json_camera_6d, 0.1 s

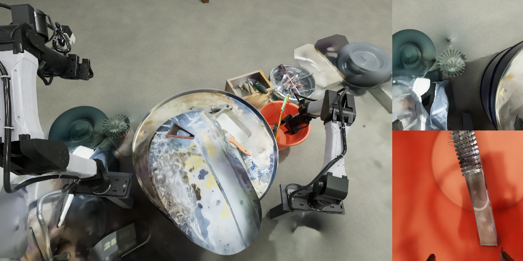R 498 -9 1253, -29 34 90, 66 75 -7, 51. L -384 -181 689, -1 1 100, 100 6 0, 92. Camera 1253, 2 -49 -87
{"right": {"position": [0.498, -0.009, 1.253], "rotation": [0.694, -0.572, 0.437, 0.660, 0.748, -0.068], "gripper": 0.051}, "left": {"position": [-0.384, -0.181, 0.689], "rotation": [0.060, -0.998, 0.012, 0.998, 0.060, 0.004], "gripper": 0.092}}

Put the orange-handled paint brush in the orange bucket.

{"right": {"position": [0.499, -0.017, 1.241], "rotation": [0.695, -0.577, 0.429, 0.661, 0.748, -0.064], "gripper": 0.052}, "left": {"position": [-0.384, -0.182, 0.689], "rotation": [0.060, -0.998, 0.011, 0.998, 0.060, 0.004], "gripper": 0.092}}
